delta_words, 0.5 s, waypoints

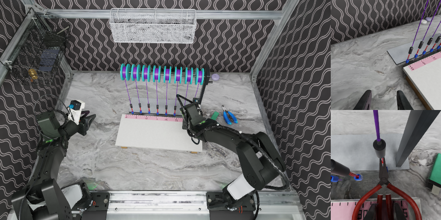R 141 836 496, 6 74 67, 99 1 -10, 21. L -320 739 460, 45 37 81, 87 0 -49, 32. Camera 921, 1 83 55, 100 -1 0

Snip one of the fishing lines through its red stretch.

R down 12 near 7 tipnear 5 ccw 2 open 12 L right 1 tipaway 0 close 1
